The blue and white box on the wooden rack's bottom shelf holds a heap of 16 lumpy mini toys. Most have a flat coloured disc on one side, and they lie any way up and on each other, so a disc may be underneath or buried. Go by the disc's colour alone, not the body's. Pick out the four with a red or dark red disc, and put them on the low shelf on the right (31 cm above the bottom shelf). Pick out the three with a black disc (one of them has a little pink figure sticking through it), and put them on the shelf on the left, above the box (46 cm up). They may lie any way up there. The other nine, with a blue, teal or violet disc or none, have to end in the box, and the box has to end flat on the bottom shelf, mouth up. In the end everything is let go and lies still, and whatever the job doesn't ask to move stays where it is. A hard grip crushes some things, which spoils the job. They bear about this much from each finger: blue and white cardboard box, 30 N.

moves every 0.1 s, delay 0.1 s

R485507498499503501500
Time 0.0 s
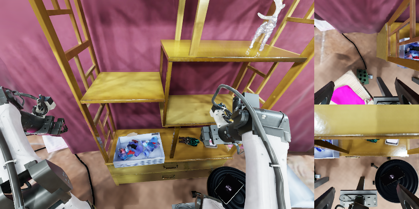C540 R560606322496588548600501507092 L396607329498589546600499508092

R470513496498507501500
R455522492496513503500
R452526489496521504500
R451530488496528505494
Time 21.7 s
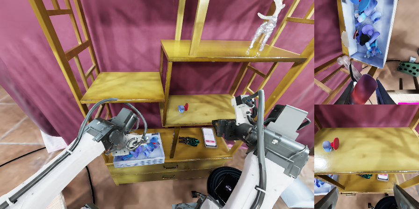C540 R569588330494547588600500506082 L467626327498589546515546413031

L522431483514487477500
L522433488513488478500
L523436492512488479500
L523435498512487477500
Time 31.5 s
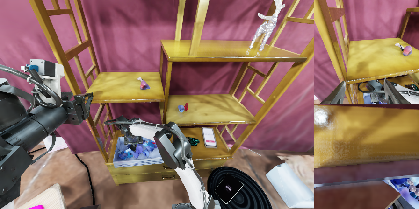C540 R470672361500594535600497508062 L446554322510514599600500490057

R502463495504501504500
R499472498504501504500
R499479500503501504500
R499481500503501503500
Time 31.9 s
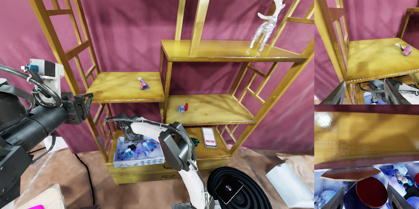C540 R472666360499593536600498508062 L446554322510514599600500490057

R499481500503501503500
R499481500503501503500
R499482501503501503500
R499488501502501503500
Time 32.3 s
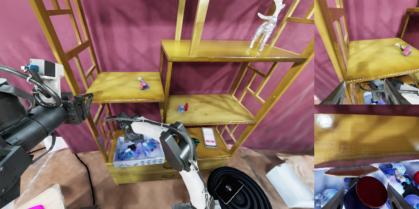C540 R472664360498593537600499508062 L446554322510514599600500490057

R499495501
hold
hold
hold
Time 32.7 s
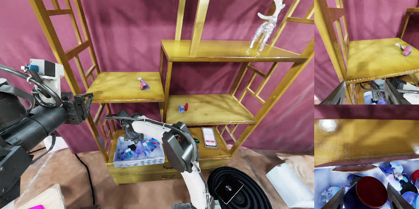C540 R472661360496592538600501507062 L446554322510514599600500490057

R505493491502500498500
R510485482504499496500
R521470472509499494500
R526458467513499493500
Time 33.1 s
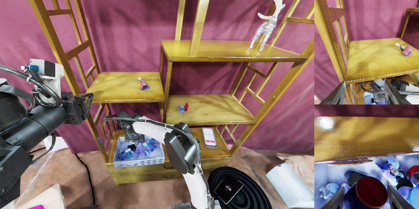C540 R474659357498592539600499507062 L446554322510514599600500490057

R535452462517499492500
R540452462520500492500
R544455460521500491500
R546456462522500490500
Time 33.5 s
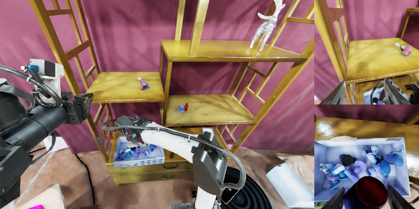C540 R484642342500585553599493510062 L446554322510514599600500490057

R548455467523500491500
R550453472524499493500
R554451482523500495500
R556450489522500495500
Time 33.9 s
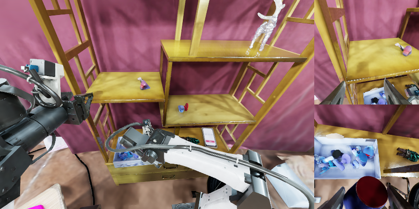C540 R500626328502572570598486512062 L446554322510514599600500490057

R559446500520503497500
R561444505518504497500
R563449511515506495500
R563453515512508494500
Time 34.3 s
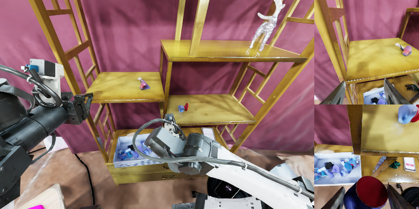C540 R520608326502556583599490505062 L446554322510514599600500490057

R562459524509511492500
R561464530506512490500
R554478542499511487500
R546489552494508485500
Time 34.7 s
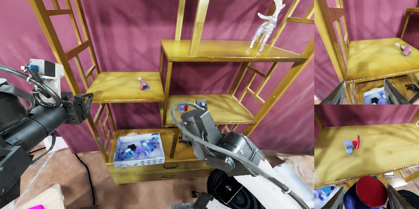C540 R545594334521544587598492481062 L446554322510514599600500490057

R541495560491505487500
R540499564489503490500
R540502561491501494500
R539502559493500497500
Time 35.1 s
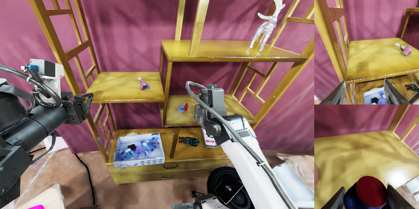C540 R564591352541546579591481464062 L446554322510514599600500490057

R532510549494498499500
R526511543496497500500
R515522530495496500500
R507529522494495500500
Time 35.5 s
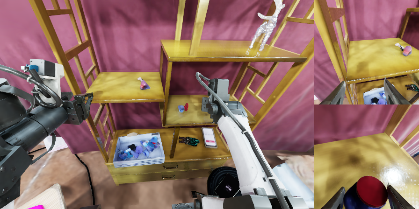C540 R576595366545550574589478461062 L446554322510514599600500490057

R502528515495495500500
R502530512494496500500
R501523510495497500500
R500518508495497500500
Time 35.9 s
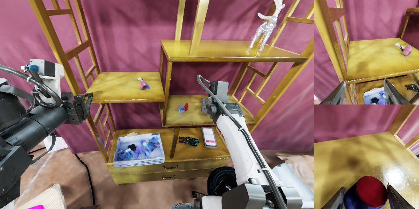C540 R578599369543551575590478463062 L446554322510514599600500490057

R499507504497498499526
R498499500500498499526
R498499500500498499513
hold
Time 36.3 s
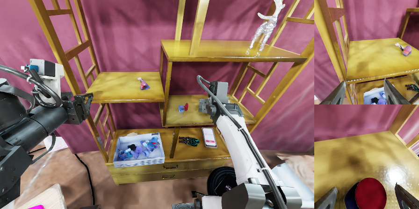C540 R578599369543551575590478463086 L446554322510514599600500490057

R499503502
R499505504498498499500
R499506504498498499500
R499506504
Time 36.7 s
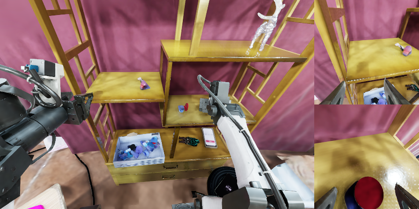C540 R578598368543550576590478463086 L446554322510514599600500490057

R499506504
R499506503
R499505502
R500504501
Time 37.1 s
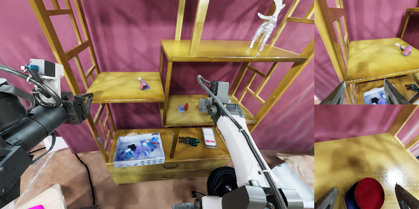C540 R578599369543550575591477464086 L446554322510514599600500490057

R500502501
hold
hold
hold
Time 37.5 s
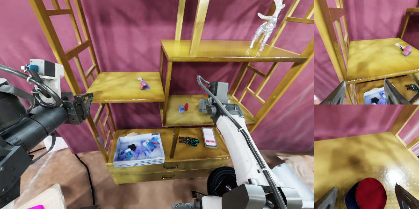C540 R577600369542551575591477465086 L446554322510514599600500490057

hold
R492480486502500500500
R485461471505500500500
R475452458506500501500
R470449450508501501500
R467470442505502501500
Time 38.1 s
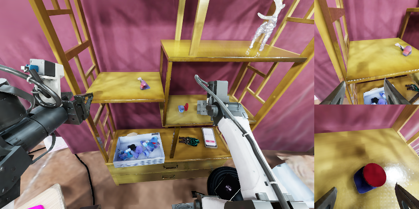C540 R571596360539554574592476470086 L446554322510514599600500490057

R466492437500502502500
R465505436500502503500
R467511439501502504500
R461522453502503502500
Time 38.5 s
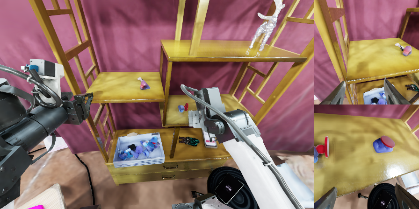C540 R554596339531560574595474482086 L446554322510514599600500490057

R455530467503504501500
R452532479507507502495
R450533487510509503495
R449533493512511504494
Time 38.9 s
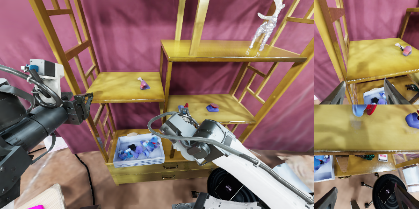C540 R535609325526564572595469494084 L446554322510514599600500490057

R448533495512512504494
R448536503510514503494
R448538509508515503494
R451538523503516504494
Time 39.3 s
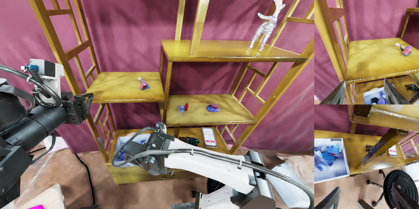C540 R516625324535562570592464486075 L446554322510514599600500490057

R449535535500515506495
R456533546495515507494
R465534554491516506500
R477529553491513506500
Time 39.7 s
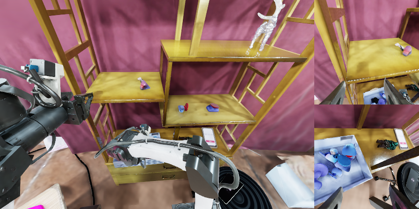C540 R499641335545565561589465472067 L446554322510514599600500490057

R484524548491510506500
R495518533494504503500
R502516522497501501500
R504508510
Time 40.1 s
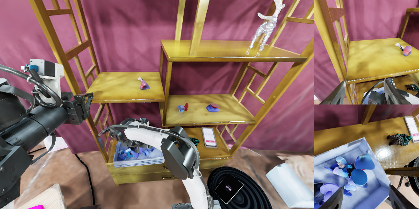C540 R495651350547573549588468464067 L446554322510514599600500490057

R505504504498499497500
R505502502499499497500
R504501502
R504501502
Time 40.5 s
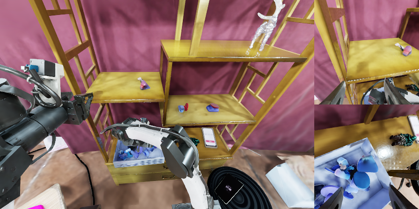C540 R495653351546574549588468466066 L446554322510514599600500490057

R504500502
R504500502
R504500502
R503500502
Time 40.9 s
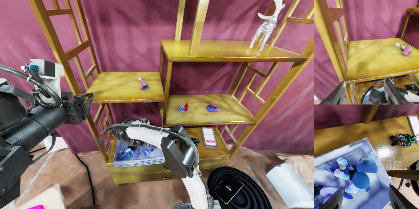C540 R495653351546574548588467466066 L446554322510514599600500490057

R502499502
hold
hold
hold
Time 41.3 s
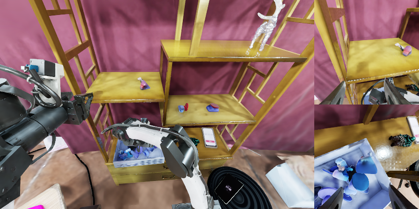C540 R496653351547574549588466466066 L446554322510514599600500490057

hold
hold
hold
R506508507
R512515515501499500500
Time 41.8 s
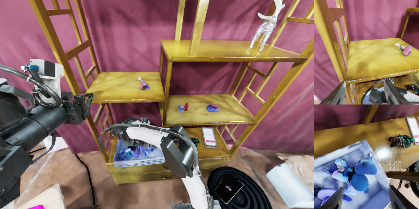C540 R496653352547573549588466466066 L446554322510514599600500490057

R516519516
R516516513
R511511509
R509508507
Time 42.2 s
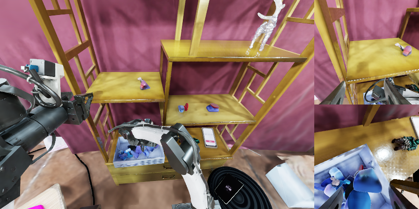C540 R500660357548573549587467465066 L446554322510514599600500490057

R506505505
R505503504
R502500502
R500499500499499501500
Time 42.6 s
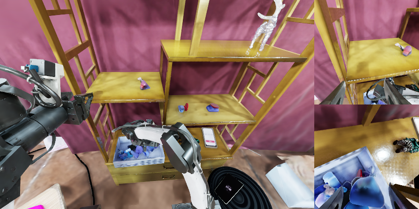C540 R503663359548573549587465466066 L446554322510514599600500490057

R498498499
R498498499
R498498499
R498498499
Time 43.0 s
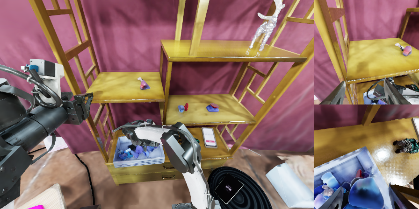C540 R503664359548573549588465467066 L446554322510514599600500490057

R498498499
R498498499
R498498499
R498498499
R498498499
R499498499
R499498500
R500497500
R499497500
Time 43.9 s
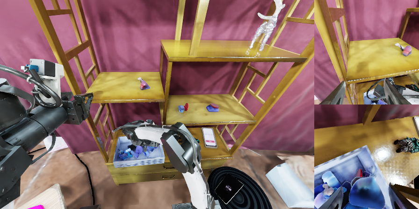C540 R503664359547573549588465467066 L446554322510514599600500490057

R500497500501500500495
R500497500501500500495
R500498500501500500494
R500499500501500500494
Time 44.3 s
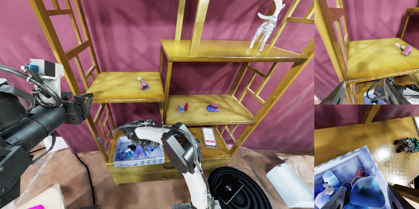C540 R503664359547573549588466467061 L446554322510514599600500490057

R500499500500500500494
R500500500500500500494
R500500501500500500494
R500500500500500500494
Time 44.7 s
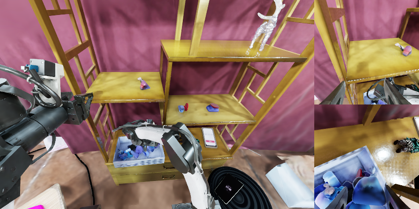C540 R503663359547574549588466467053 L446554322510514599600500490057

R500500500500500500494
R500500500500500500494
R500500500500500500494
R500500500500500500494
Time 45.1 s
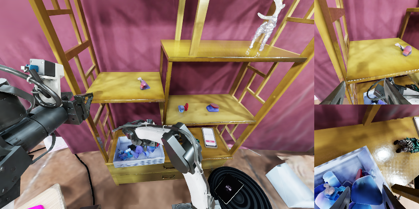C540 R503663359547574549588466467046 L446554322510514599600500490057

R500500500500500500495
R492488499501500501495
R485475498502499502507
R482466499503500503500
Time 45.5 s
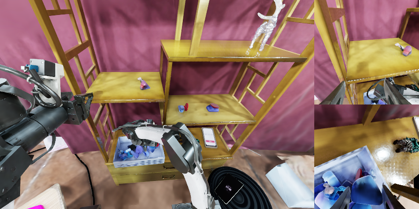C540 R503662358547574548588465468045 L446554322510514599600500490057

R479463499504500504500
R484473500504501504500
R489485502504501504500
R493493502503501503500
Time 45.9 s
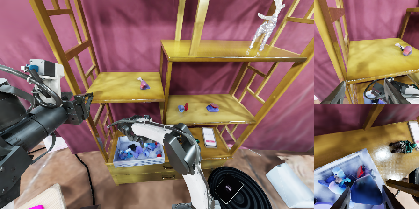C540 R499654357546574549588465468045 L446554322510514599600500490057

R494494502503501502500
R494494502503501502500
R494494502503501502500
R495496501
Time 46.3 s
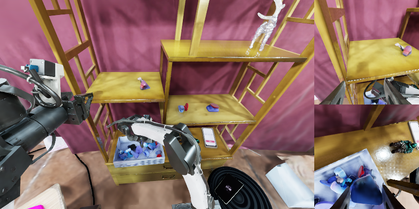C540 R498653358546574550589467467045 L446554322510514599600500490057

R497498501
hold
hold
hold
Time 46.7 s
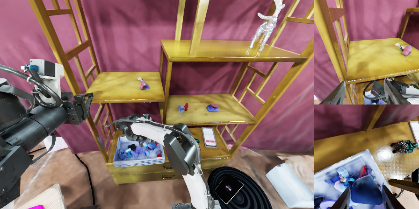C540 R497652358545574550589469466045 L446554322510514599600500490057

hold
hold
R497503493496497502500
R495505487493494505500
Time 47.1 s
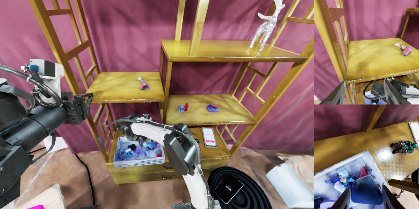C540 R497652358545573551589469466045 L446554322510514599600500490057

R489505479489489509500
R485504472485486511500
R477504463480481515500
R471508457476477518500
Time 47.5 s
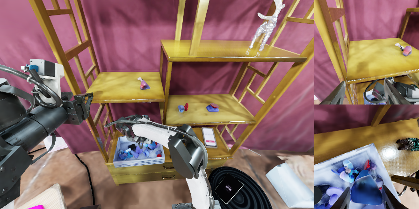C540 R494651354534580549594475475045 L446554322510514599600500490057

R469515453473475520500
R468519451472473520500
R476538458476478514500
R484553466480483508500
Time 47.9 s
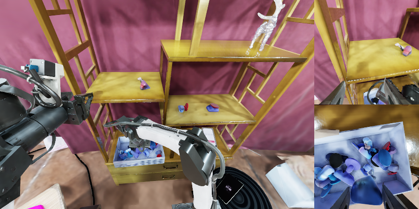C540 R484653343508592537600492498045 L446554322510514599600500490057

R494552475485489503500
R500543481488493500500
R501536485491495499500
R502533488492496499500
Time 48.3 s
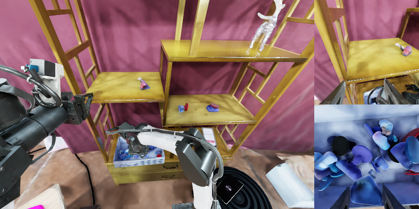C540 R481664339499596529600498507045 L446554322510514599600500490057

R503526489493496498500
R504521489493496498500
R501511493495497500514
R498503495497498501514
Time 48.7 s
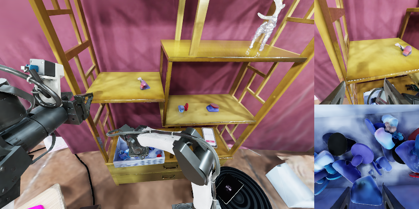C540 R481667338499596528600498508048 L446554322510514599600500490057

R498503496497498501508
R498503496497498501500
R498503496497498501500
R498503496497498501500
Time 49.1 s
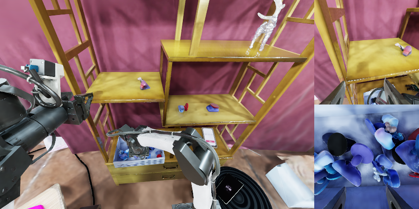C540 R481667338499596528600498508058 L446554322510514599600500490057

R498503496497498501500
R498503496497498501500
R498503496498498501500
R499503497
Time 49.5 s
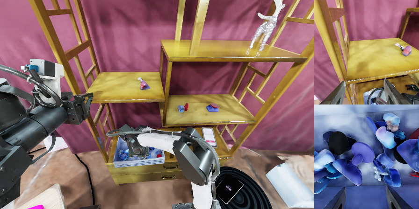C540 R481667338498596527600499509058 L446554322510514599600500490057

R500502498
R501502499
R501502499
R501502500
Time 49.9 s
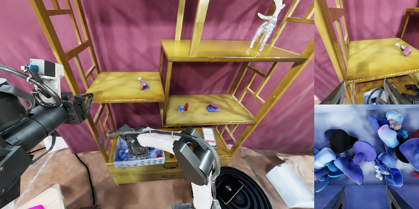C540 R481667337498597526600500510058 L446554322510514599600500490057

R501502500
R501502499
R502502499
R502502499
R502502499
hold
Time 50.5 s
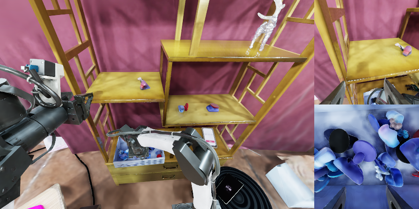C540 R481668337498597526599500510058 L446554322510514599600500490057

hold
hold
hold
R500476499502500502500
R499452498504501503500
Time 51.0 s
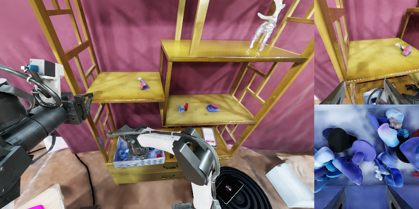C540 R481668337498597525599499510058 L446554322510514599600500490057

R500443501507509504500
R496441510512516507500
R505465517514527503500
R512487520514534500500
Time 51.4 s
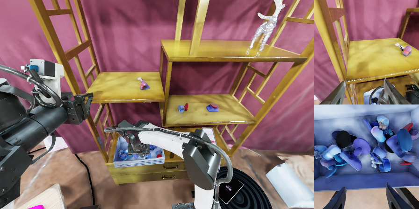C540 R482656335500596528600499503058 L446554322510514599600500490057

R517493525515539500507
R519492528517542501507
R518491527518542502506
R517489526519542503500
